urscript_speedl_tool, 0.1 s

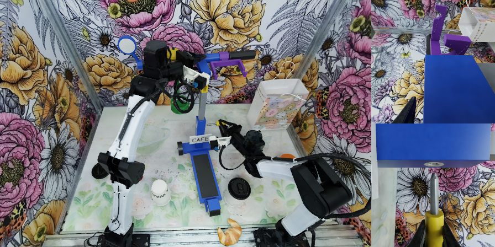R 161 651 543, -53 0 85, -1 -100 0, 20. L 58 372 589, 85 6 52, -4 100 -6, 43. Camera 860, 0 77 64, 100 0 0

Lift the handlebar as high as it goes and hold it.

speedl(in_tool([0.035, -0.008, 0.017, 0.01, 0.11, 0.00]), a=5) # right
rq_move(236) # right
speedl(in_tool([-0.003, 0.000, 0.001, 0.03, 0.01, 0.02]), a=5) # left
rq_move(142) # left
